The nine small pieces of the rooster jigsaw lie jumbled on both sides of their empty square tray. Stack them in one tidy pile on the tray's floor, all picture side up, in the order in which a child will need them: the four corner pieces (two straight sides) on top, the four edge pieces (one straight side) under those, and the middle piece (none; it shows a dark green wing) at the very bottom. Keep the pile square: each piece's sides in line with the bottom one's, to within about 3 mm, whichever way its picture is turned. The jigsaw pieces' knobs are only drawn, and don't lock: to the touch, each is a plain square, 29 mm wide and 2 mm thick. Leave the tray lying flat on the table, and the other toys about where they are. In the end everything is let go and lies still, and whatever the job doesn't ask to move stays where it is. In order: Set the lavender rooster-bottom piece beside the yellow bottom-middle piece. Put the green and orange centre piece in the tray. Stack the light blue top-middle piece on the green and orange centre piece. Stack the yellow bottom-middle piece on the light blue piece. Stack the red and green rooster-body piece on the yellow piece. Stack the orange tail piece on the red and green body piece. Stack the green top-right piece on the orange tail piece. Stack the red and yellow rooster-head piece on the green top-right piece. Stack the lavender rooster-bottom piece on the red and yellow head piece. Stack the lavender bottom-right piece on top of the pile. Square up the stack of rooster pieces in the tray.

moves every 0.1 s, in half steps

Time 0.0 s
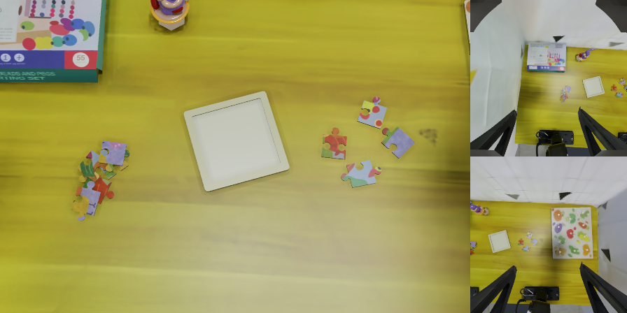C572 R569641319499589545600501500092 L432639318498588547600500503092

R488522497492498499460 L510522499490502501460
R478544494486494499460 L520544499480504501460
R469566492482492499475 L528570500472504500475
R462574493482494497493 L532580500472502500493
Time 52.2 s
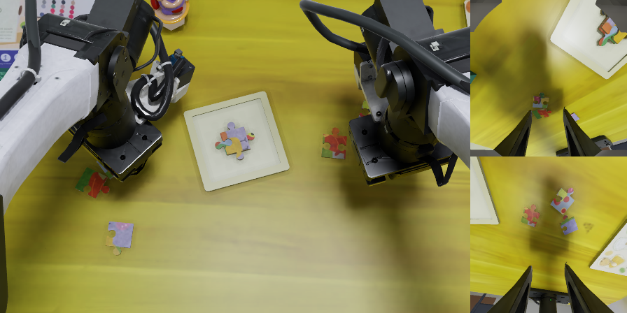C572 R541696309500600499596500529045 L464706314501600495572496430045

L472496498506528500500
L472494498506526502500
L478500498508518503500
L484506499508512501500
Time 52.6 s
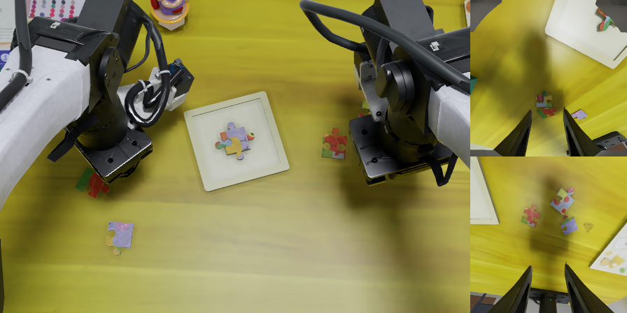C572 R541696309500600499596500529045 L462706314500600496564497423045

L486510497506506500500
L488506497
L488502499
L488498499
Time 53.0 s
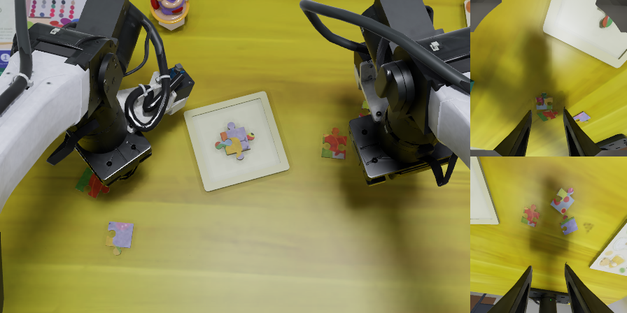C572 R541696309500600499596500529045 L462708314500600496562497422045

L488498499
L488498497
L488498497
L492496499
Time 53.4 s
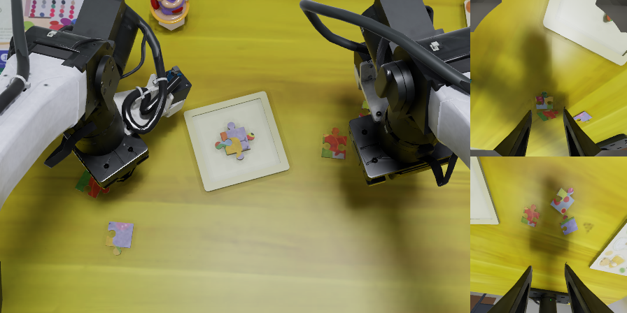C572 R541696309500600499596500529045 L461708314500600497562497422045

L496494502
L498496502
hold
hold
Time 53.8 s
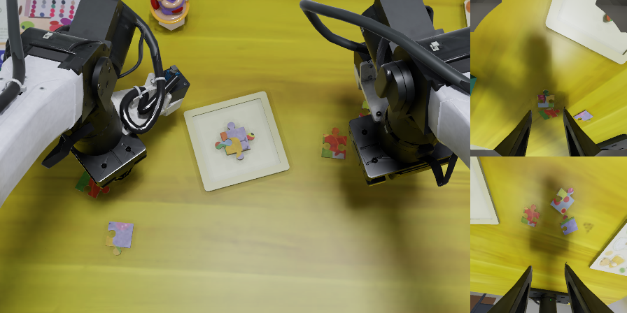C572 R541696309500600499596500529045 L460707314500600498562498422045

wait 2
L498510502
L496516502
L494520500
L494518498
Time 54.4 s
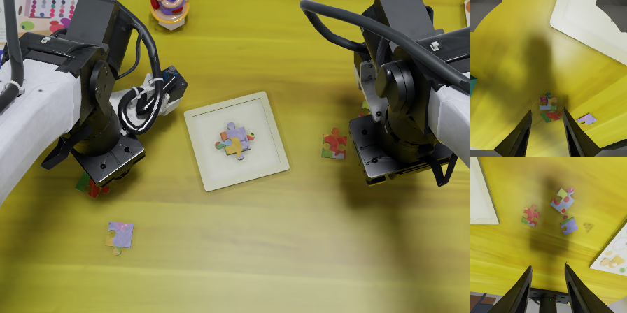C572 R541696309500600499596500529045 L460709315500600500562500422045

L496520498
L498524496
L498526494
L499526492494500502500
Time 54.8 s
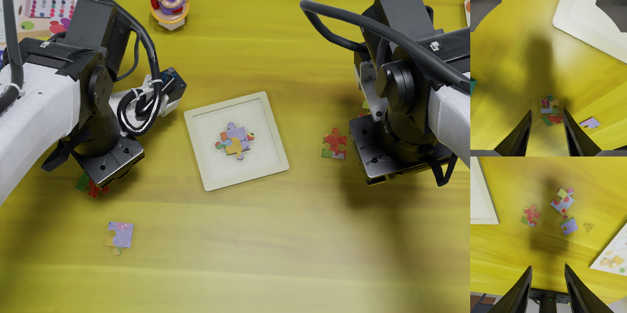C572 R541696309500600499596500529045 L459710315501600501562501422045

L499524492492500501500
L499520492492498501500
L498518494494498502500
L498516494494500502500
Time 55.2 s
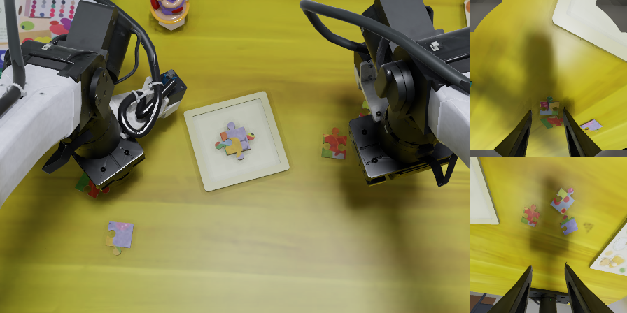C572 R541696309500600499596500529045 L459711315501600501562500422045

L498514494494500502500
L498514494494500502500
L500510496
L500506496
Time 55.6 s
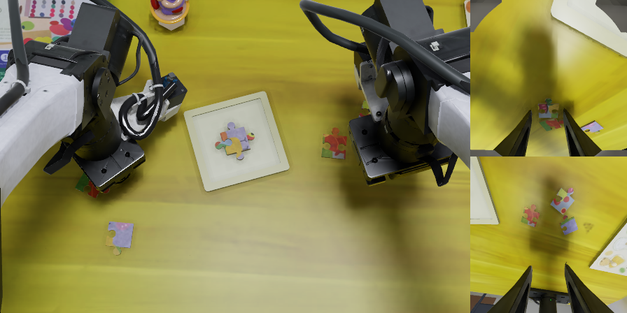C572 R541696309500600499596500529045 L459713314500600499562499422045

hold
hold
R522492496 L500502498498500500477
R545484489 L500502498498500500477
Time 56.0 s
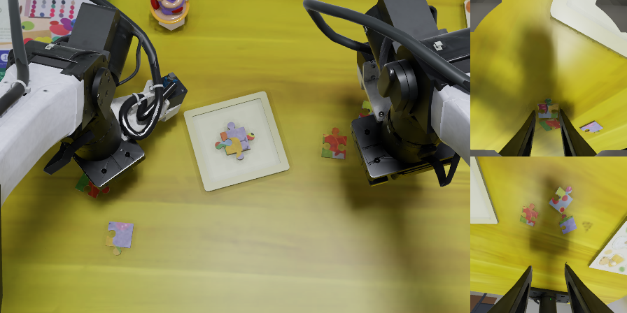C572 R543695309500600498596500527045 L459713314500600499562499422031

R567490483 L500502500498500502489
R576502478 L500502500498500502495
R576516470494492500500 L500502500498500502495
R558520470492488499500 L502496502502500500495
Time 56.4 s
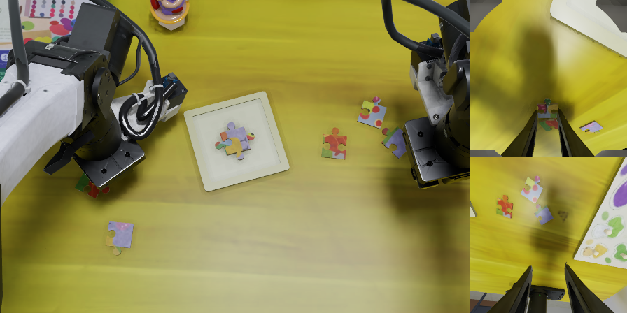C572 R555694307500600501597500524045 L459713314500600499562499422028

R540520475494488500500 L504490504504500498505
R526518478494488500500 L503480508506498496500
R522516480494492500500 L505470510510498495500
R515516483496492500500 L525460514510508497500
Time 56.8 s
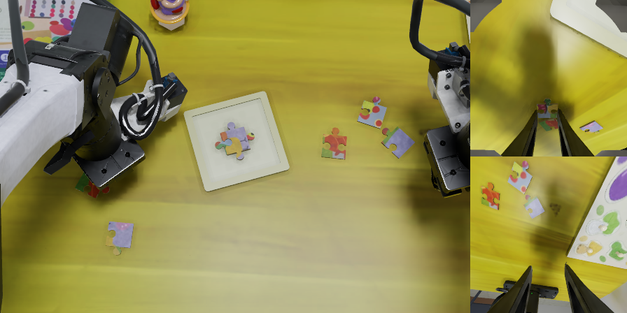C572 R560694305500600500596500527045 L459713314500600499562499422028

R511514485496494500500 L547450520510518497500
R507512486496496500500 L572446527510524497500
R505512488 L592448535510526497500
R503512490 L584460526506522498500
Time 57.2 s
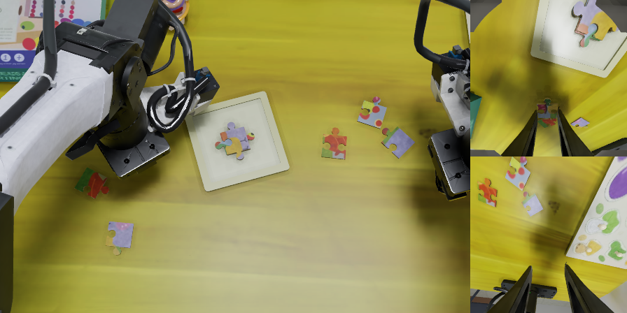C572 R561695305500600500596500528045 L469707316500600500552500415028

R503512490 L583470522504520498500
R503512490 L587472521504520498500
R503510492 L585472522504518498500
R502508496 L585474520504516498500
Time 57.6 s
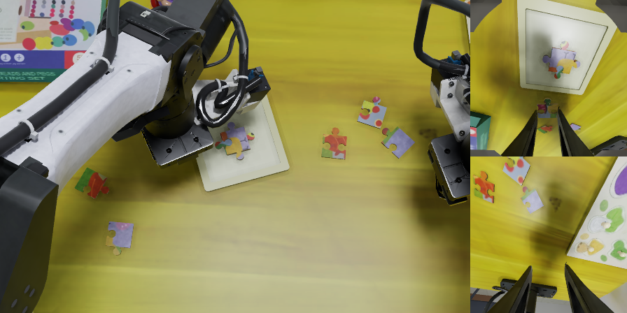C572 R561696303500600498596501528045 L481706318499600498541499409028

R502504498 L579478520504514496500
R500502500 L575478518504514496500
L563480513504510496500
L557482512504510496500
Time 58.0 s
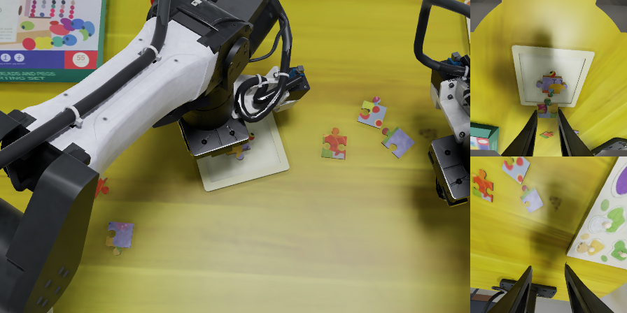C572 R561696303500600498596501528045 L490705320498600498534498406028

L549482510504510496500
L543482509504510496500
L538482507504510496500
L534482507504508496500
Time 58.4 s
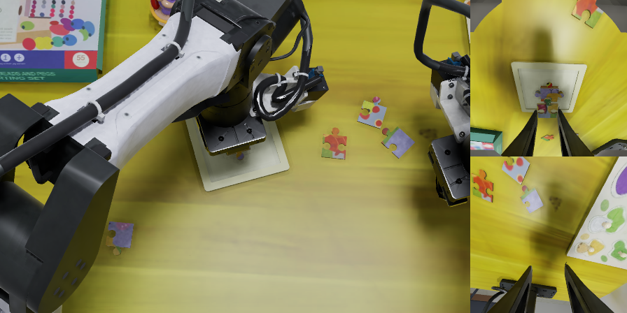C572 R561696303500600498596501528045 L494705321498600497531498405028

L526488506504506496500
L522494506504504496500
L518498505504504496500
L518498503504504496500
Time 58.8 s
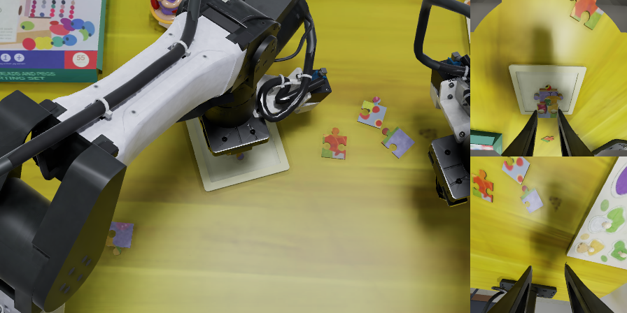C572 R561696303500600498596501528045 L495706321497600497530498405028

L518496503504504496500
L516494501504504496500
L516494501502504496500
L516492499502504496500
L516492499502504496500
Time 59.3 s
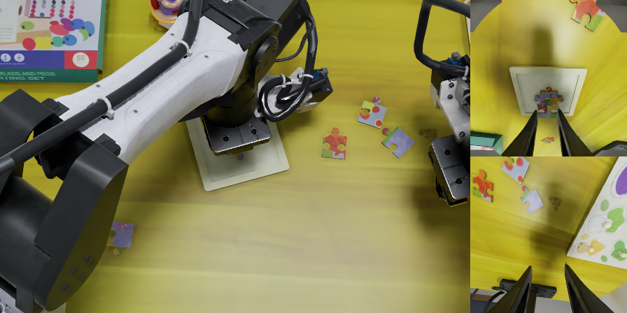C572 R561696303500600498596501528045 L496707321498600497530498405028

L514492501502504496500
L512492503
L508492505
L508492505
L508492505
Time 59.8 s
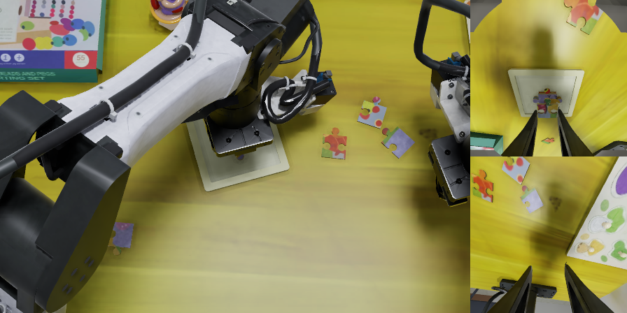C572 R561696303500600498596501528045 L496706321498600497528498404028

L506492502
L504494502
L502496500
L502496500
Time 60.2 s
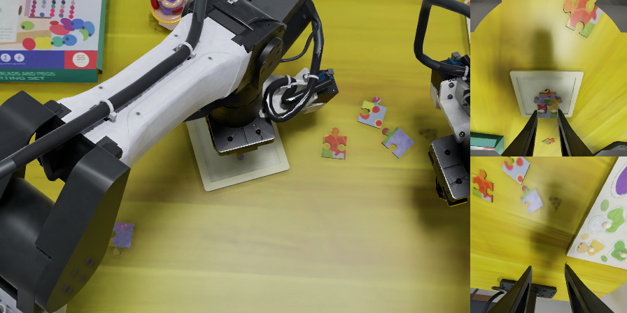C572 R561696303500600498596501528045 L497706321499600498528498404028

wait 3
L500504500
L500510500502502500500
L498516498
L493522491
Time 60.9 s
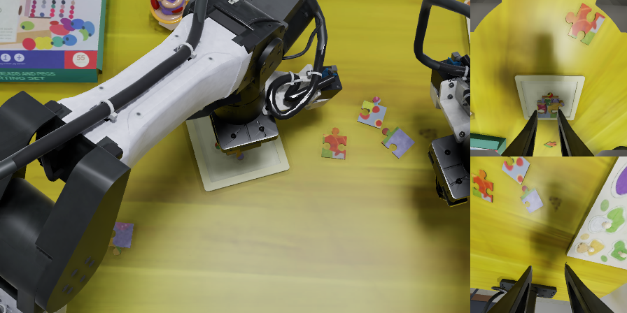C572 R561696303500600498596501528045 L499706323501600501528500404028

L489526487
L485528483494502506500
L483528481494502506500
L483526481493502508500
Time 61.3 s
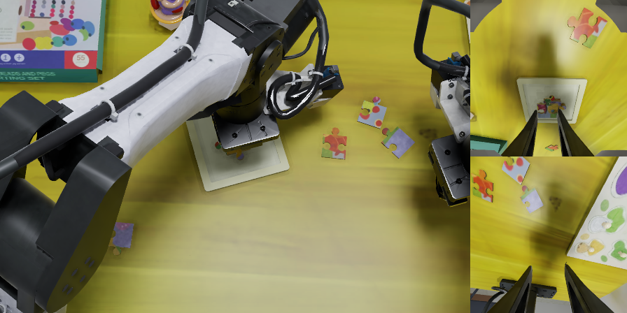C572 R561696303500600498596501528045 L499707324502600502527501404028

L483524481491500507500
L483522481493500508500
L483522481493500508500
L483522481491500507500
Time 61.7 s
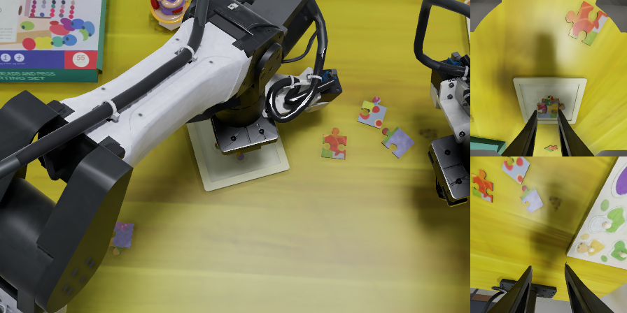C572 R561696303500600498596501528045 L498708323501600501527500404028

L487518487494500506500
L491514491496500504500
L491512491
L494508496
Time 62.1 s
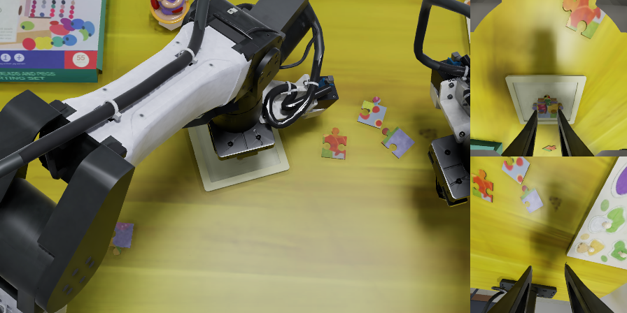C572 R561696303500600498596501528045 L497709321500600499527499404028

L496506500
L498504500
hold
hold
hold
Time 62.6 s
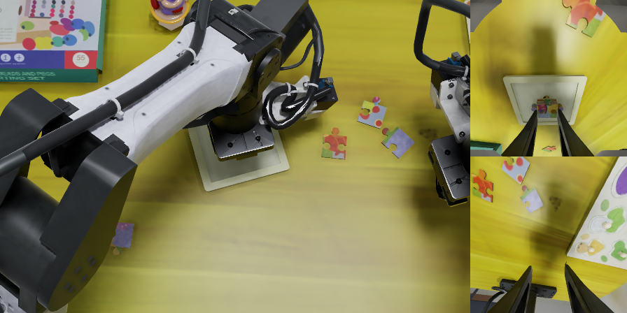C572 R561696303500600498596501528045 L497710321500600498526499404028

L498500502500500500518
L498500502500500500518
L498500502500500500511
hold
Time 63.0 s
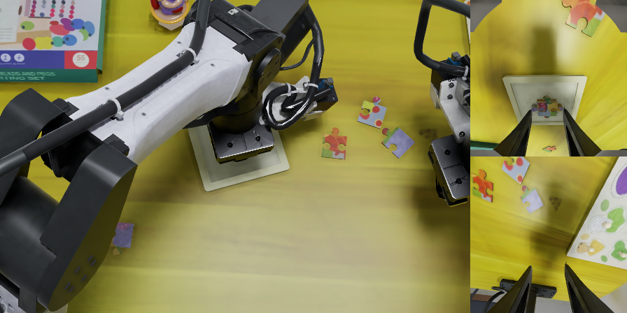C572 R561696303500600498596501528045 L497710321499600498526499403045

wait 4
L502494500502498500500
L502488502504498498500
L504478504506498496500
L504468506508498495500
L505456510511498493500
L507444511513498489500
R481502511500510500500 L493436508511484491500
R460502521500518500500 L478432500509470493500
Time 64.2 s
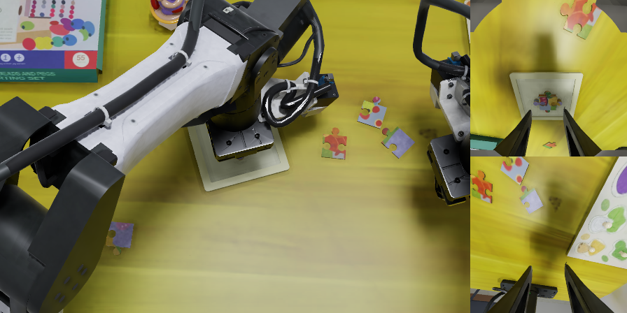C572 R560697303500600497596501527045 L497706321501600501527500404045

R439506532500526500500 L456444493506460494500
R427504543504530500500 L438456491506454494500
R434500545506528500500 L439468489504458496500
R435502543506530500500 L439476487502458498500
